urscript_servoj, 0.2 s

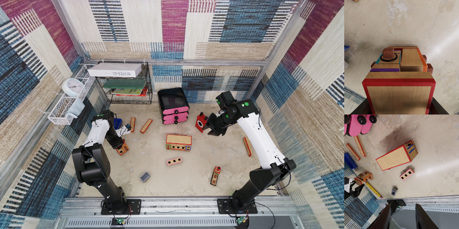R joints 20 95 112 -89 -21 56, 298 -137 277, 13 43 -89, -51 -74 -43, 35. L joints 12 100 80 -69 -1 59, 317 376 102, 2 2 -100, -73 -68 -3, 63. Camera -105 47 911, 63 -1 -78, -1 -100 1
servoj([0.3473, 1.6634, 1.9495, -1.5479, -0.3722, 0.9709]) # right
rq_move(156) # right
servoj([0.2172, 1.7390, 1.4033, -1.2017, -0.0190, 1.0332]) # left
rq_move(75) # left

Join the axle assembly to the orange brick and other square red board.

rq_move(155) # right
servoj([0.2224, 1.7324, 1.4039, -1.2198, -0.0121, 1.0376]) # left
rq_move(190) # left
